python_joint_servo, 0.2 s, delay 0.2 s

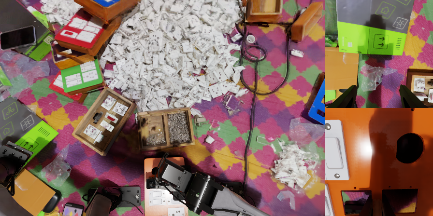R joints 60 58 34 -57 -8 -28, 56 -36 68, -6 21 -98, 100 0 -6, 13. L joints 58 73 70 -62 0 -1, 150 448 202, 21 36 -91, 86 -51 0, 65. Camera 149 7 769, 25 -1 -97, -4 -100 0
right.servo_j([1.043, 1.009, 0.602, -0.994, -0.147, -0.496])
right.gripper.move(0.013)
left.servo_j([1.017, 1.275, 1.222, -1.081, 0.002, -0.020])
left.gripper.move(0.065)

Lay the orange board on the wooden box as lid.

right.servo_j([0.834, 1.110, 0.837, -1.145, -0.148, -0.609])
right.gripper.move(0.000)
